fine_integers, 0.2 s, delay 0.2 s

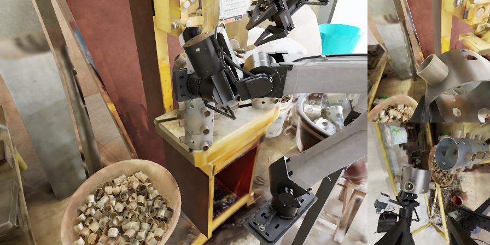R 260 51 384, 28 77 -58, -17 -55 -82, 55. L 293 280 316, 95 -17 -28, -20 -98 -9, 5. Camera -134 585 568, 66 -47 -59, -61 -79 -5
26040,5077,38412,-21639,3565,-2142,5516,29259,27960,31632,24496,-3250,18566,466

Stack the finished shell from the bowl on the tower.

26040,5077,38412,-21642,3568,-2137,5600,30220,24103,34633,21863,-4470,21659,0
